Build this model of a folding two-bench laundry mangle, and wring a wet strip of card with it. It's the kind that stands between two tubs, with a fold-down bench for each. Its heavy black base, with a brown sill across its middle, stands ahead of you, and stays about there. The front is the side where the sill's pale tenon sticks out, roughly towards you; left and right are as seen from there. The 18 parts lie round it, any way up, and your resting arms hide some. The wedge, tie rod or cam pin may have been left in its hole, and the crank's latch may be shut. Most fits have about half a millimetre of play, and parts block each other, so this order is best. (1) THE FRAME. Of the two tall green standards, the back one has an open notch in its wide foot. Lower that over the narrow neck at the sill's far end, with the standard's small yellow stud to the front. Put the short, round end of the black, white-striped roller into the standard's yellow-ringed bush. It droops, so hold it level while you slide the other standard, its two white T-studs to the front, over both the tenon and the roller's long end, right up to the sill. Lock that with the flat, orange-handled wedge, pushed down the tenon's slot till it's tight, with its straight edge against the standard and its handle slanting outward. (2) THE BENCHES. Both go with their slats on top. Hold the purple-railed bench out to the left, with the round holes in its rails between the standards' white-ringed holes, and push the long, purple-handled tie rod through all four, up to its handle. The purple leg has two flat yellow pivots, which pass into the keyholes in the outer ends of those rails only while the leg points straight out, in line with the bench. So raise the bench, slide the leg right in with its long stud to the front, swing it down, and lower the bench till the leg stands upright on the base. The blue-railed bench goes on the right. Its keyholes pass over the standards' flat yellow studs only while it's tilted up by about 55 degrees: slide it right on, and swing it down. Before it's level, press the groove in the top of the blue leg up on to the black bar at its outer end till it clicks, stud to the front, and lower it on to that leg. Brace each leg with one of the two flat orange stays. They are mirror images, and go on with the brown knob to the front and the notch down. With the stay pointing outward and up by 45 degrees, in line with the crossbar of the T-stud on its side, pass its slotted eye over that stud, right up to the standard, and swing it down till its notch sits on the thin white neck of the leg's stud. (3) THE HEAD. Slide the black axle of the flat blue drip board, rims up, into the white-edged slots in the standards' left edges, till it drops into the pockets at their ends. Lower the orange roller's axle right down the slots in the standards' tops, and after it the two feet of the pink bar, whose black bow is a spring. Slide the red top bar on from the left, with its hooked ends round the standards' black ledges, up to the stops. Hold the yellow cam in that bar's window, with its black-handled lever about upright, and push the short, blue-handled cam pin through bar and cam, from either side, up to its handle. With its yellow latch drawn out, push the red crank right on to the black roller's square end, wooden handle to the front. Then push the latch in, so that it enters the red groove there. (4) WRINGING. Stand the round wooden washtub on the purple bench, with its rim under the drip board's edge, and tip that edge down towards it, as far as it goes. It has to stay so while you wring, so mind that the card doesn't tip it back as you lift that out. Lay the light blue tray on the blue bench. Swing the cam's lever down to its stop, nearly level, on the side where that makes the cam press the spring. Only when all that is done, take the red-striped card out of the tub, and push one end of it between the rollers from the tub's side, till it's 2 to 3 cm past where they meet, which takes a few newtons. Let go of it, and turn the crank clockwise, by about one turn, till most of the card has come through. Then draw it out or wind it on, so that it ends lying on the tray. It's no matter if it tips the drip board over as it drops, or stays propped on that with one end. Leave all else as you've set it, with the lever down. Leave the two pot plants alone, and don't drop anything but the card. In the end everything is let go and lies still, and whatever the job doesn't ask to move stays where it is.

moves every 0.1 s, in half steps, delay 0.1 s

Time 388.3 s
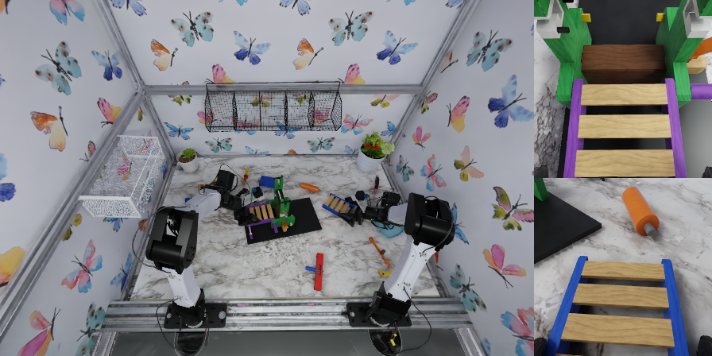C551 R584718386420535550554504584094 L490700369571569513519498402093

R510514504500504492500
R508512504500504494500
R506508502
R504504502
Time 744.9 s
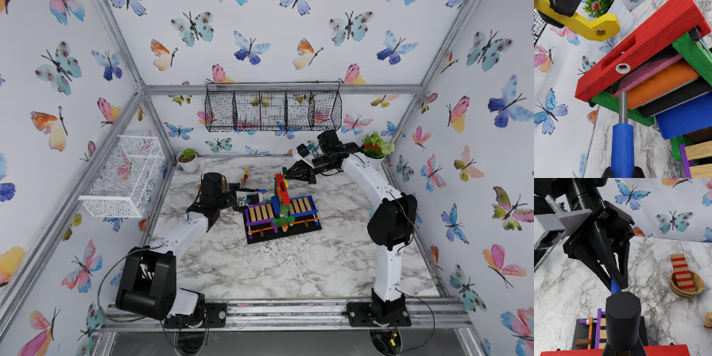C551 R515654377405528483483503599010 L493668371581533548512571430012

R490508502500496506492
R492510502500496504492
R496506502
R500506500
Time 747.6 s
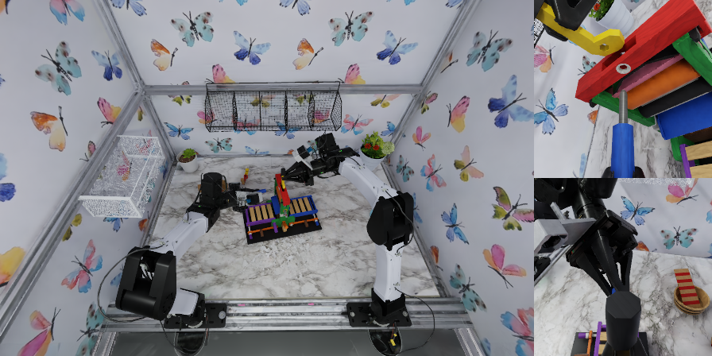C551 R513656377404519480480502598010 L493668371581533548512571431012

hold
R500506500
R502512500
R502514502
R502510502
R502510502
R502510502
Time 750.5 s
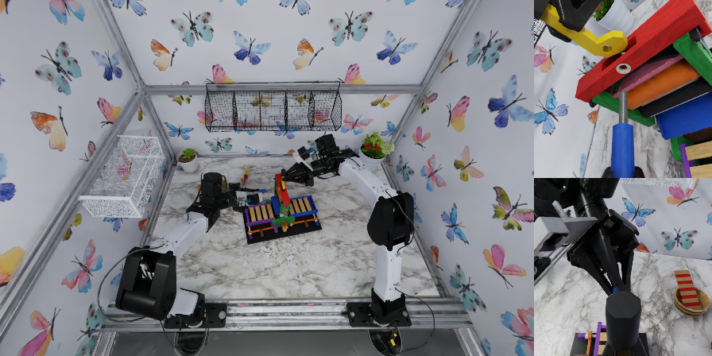C551 R513656377404518479479501598010 L493668371581533548512571431012

R502504504
R500504504
R500504504
R500504502
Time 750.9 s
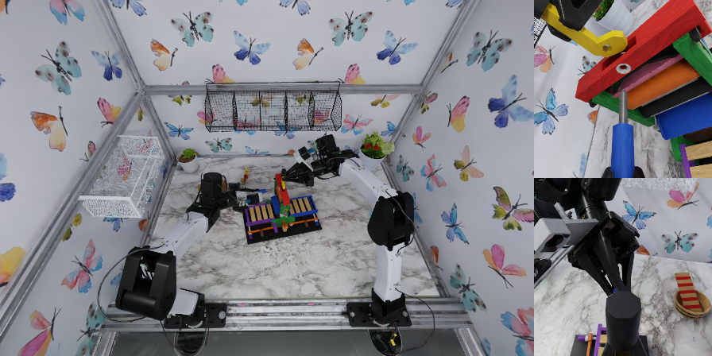C551 R513656377404516479478501598010 L493668371581533548512571431012

R500504502
R500504502
R500504502
R500504502
R502502502496504498492
R502500502496504498492
R502500500496504498492
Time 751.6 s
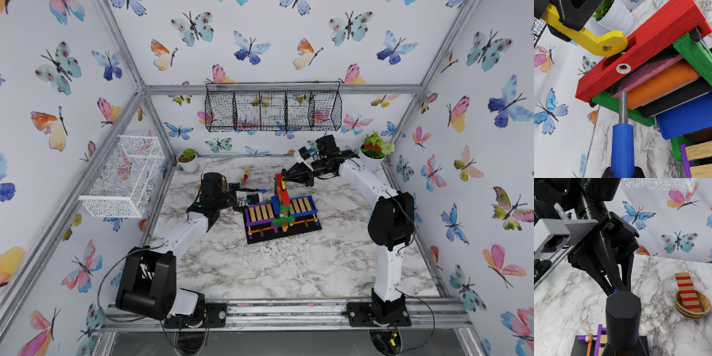C551 R513656377403515479479501598010 L493668371581533548512571431012

hold
R498500502
R496500502498500498492
R498500504
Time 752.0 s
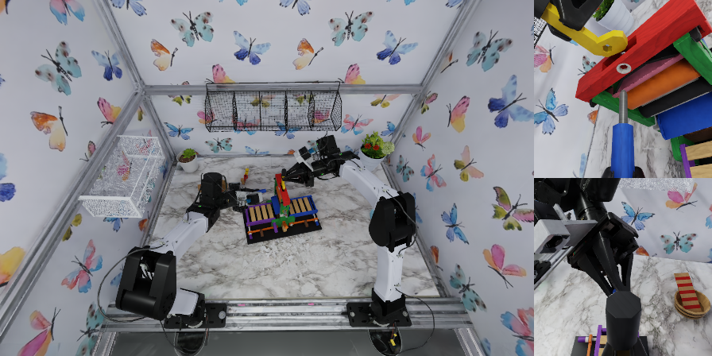C551 R513656377403515479479502598010 L493668371581533548512571431012

R496500506498498498492
R498500508
R500502508498502498492
R504502506
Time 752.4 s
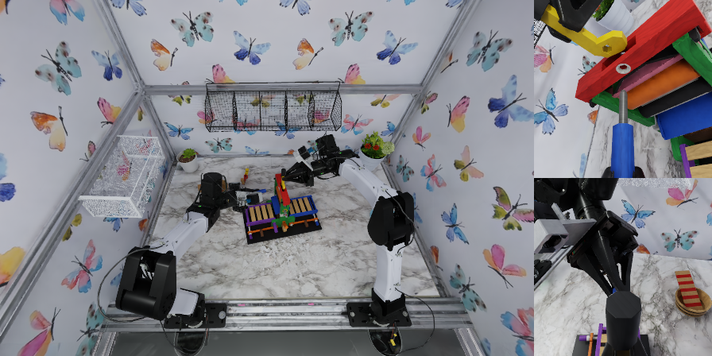C551 R513657377404516479479503598010 L493668371581533548512571431012

R506502506500506498492
R504500502
R504500500
R500500498500500498492
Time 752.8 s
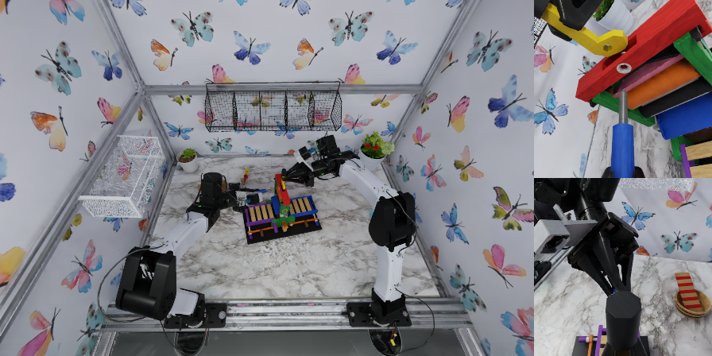C551 R513656377403515479479502598010 L493668371581533548512571431012

R500502498498498496492
R496502496
R494502498496496496492
R494504502496500498492
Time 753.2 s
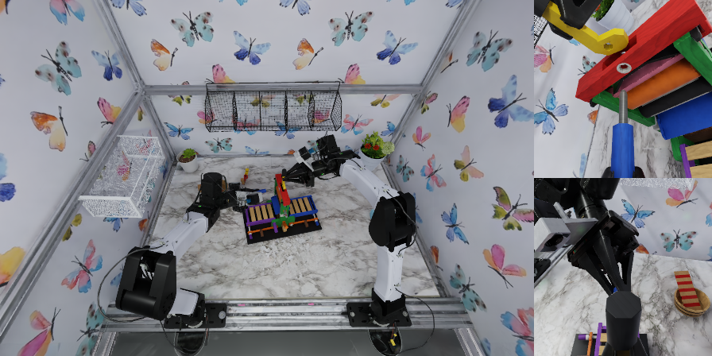C551 R513656377404517479479501598010 L493668371581533548512571431012

R494504506
R494504506498506500492
R494504508498508500492
R496502508500506498492
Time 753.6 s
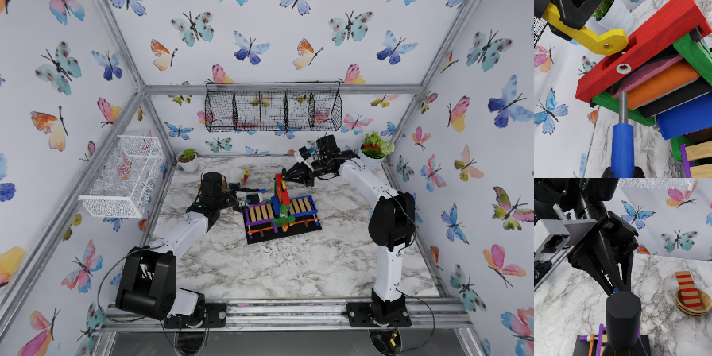C551 R513656377403515480480503598010 L493668371581533548512571431012

R497502512
R500502510498498496492
R502504510498494496492
R504504506500494498492
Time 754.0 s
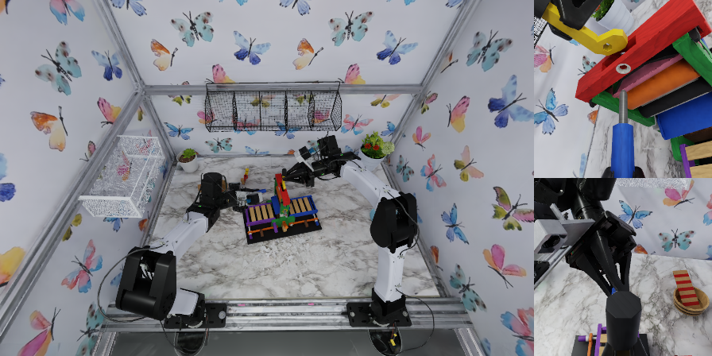C551 R513657378403516480481503598010 L493668371581533548512571431012

R504506496500494498492
R502506490500498500492
R500504490498502500492
R496506492496508498492
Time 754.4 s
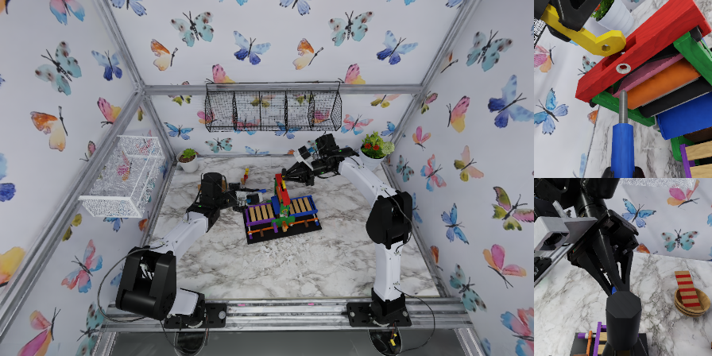C551 R513656378404517478478501598010 L493668371581533548512571431012

R494504494494512496492
R492504504494508494492
R490504510494504494492
R489504512494498496492
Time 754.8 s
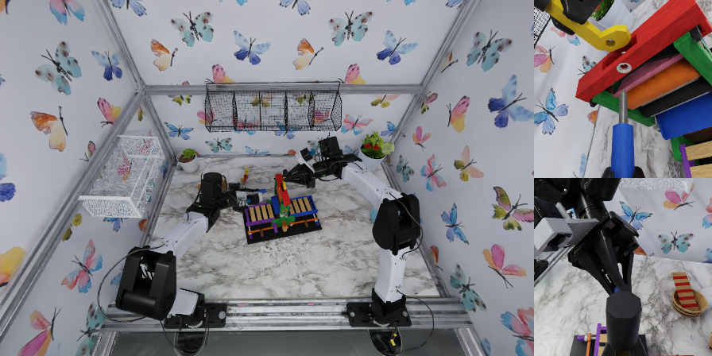C551 R514656376403516481481500598010 L493668371581533548512571431012

R491504512494496498492
R494504508
R498506504
R498506502
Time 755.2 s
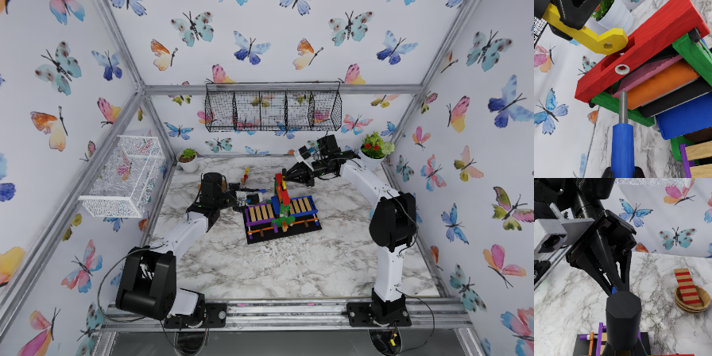C551 R513657377403517480481504598010 L493668371581533548512571431012

R498504504
R498504506
R496504506
R498504506
